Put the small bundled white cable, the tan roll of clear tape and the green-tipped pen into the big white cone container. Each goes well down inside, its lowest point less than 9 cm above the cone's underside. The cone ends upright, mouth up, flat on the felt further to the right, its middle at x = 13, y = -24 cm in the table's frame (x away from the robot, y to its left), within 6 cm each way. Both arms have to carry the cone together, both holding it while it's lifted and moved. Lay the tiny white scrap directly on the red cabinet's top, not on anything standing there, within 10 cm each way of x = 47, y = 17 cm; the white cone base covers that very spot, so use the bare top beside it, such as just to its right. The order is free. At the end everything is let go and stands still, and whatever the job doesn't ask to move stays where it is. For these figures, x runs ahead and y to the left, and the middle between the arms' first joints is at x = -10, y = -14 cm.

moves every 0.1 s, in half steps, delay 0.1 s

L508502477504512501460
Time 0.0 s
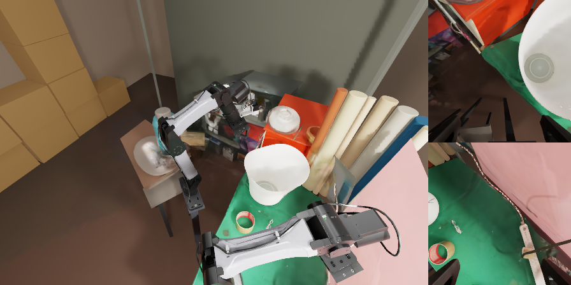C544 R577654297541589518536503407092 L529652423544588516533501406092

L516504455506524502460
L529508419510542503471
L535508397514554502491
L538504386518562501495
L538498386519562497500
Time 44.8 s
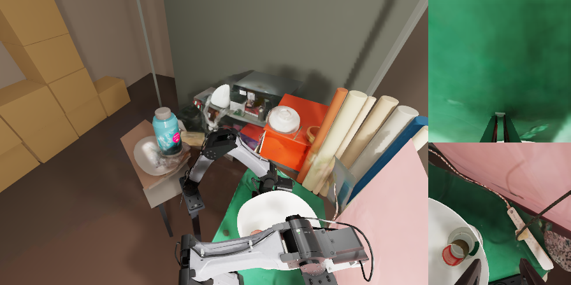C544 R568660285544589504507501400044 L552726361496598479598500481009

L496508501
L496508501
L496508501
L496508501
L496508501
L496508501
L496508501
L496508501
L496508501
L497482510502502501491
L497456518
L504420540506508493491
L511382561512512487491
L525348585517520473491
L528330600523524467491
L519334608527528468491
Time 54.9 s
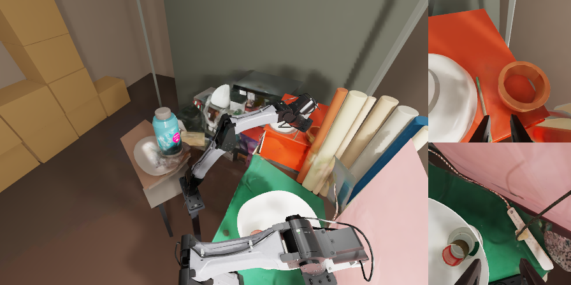C544 R568660285545589504507501400045 L608659440562561550564497424025

L473570532495454517500
L479560526498466516500
L485556519498476514500
L488556513498484516500
L494556509500488516500
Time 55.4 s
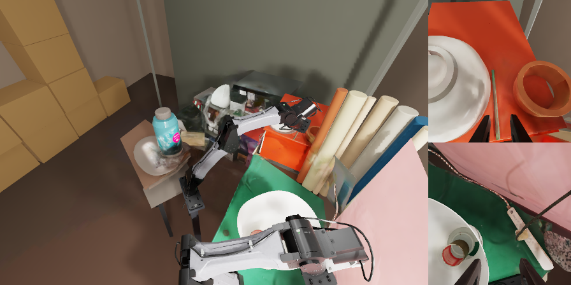C544 R568660285545589504507501400045 L605660443553562558576496435025

L496556507500490516500
L498556508500492516500
L498550506498494514500
L497536503499496510500
L497512503
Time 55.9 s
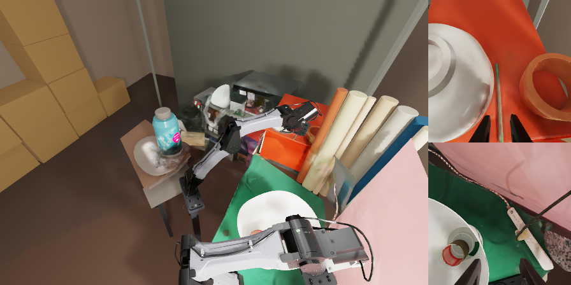C544 R568660285545589504507501400045 L604667444547566559578501438025

L498494501
L500494500
L501494498
L501494498
L501494498
L500494500
L500494500
L500496500
L500496500
L500496500
L500496500
L500496500
L500496500
L500496500
L500496500
L500496500
L502506499
L505514497
L505524497
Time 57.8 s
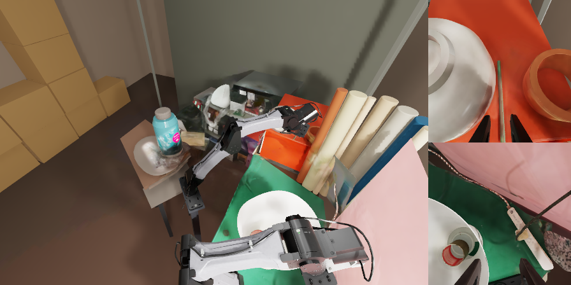C544 R568660285545589504507501400045 L604670444544567560579503439025

L505522497
L505514497502500494500
L505498497503500488500
L507490498504500486500
L502500499501500488500
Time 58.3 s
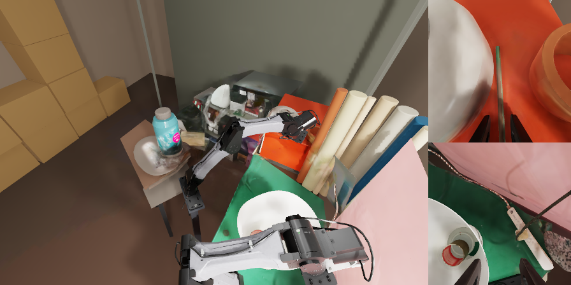C544 R568660285545589504507501400045 L604678444543568560579504438025

L504500499500500492500
hold
hold
hold
hold
